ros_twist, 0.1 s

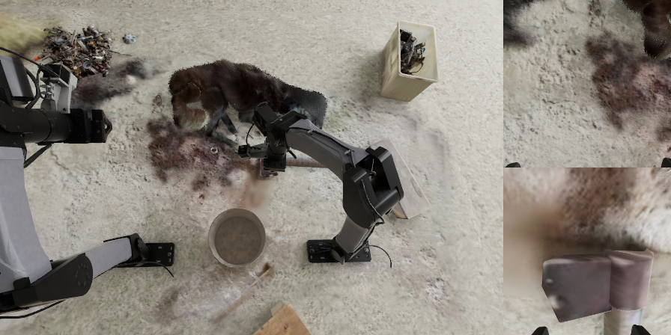R 286 -103 60, 0 3 -100, 100 -9 0, 55. L 278 352 319, 50 0 -87, 1 -100 0, 92. Camera -8 1 818, 34 -4 -94, -2 -100 4

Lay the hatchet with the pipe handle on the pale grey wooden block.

right_twist: {linear: {x: 0.010, y: -0.027, z: 0.004}, angular: {x: 0.00, y: 0.00, z: 0.00}}
right_gripper: {position: 0.054}
left_twist: {linear: {x: 0.000, y: 0.000, z: 0.000}, angular: {x: 0.00, y: 0.00, z: 0.00}}
left_gripper: {position: 0.092}
